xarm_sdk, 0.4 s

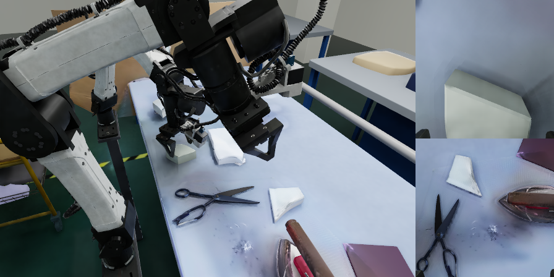R 283 -348 306, 48 -1 -88, -1 -100 1, 94. L 227 -3 48, 5 -9 -99, -85 -53 0, 86. Camera 81 -664 570, 28 76 -59, 94 -34 0
right.set_servo_cartesian([282.8, -347.7, 305.5, 179.6, -28.4, -0.5])
right.set_gripper_position(850)
left.set_servo_cartesian([227.2, -3.0, 47.9, 179.9, -5.9, -57.9])
left.set_gripper_position(782)

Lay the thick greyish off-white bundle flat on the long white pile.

right.set_servo_cartesian([282.8, -347.7, 305.6, 179.7, -28.4, -0.5])
left.set_servo_cartesian([225.6, 66.1, 115.2, 181.9, -6.0, -33.7])
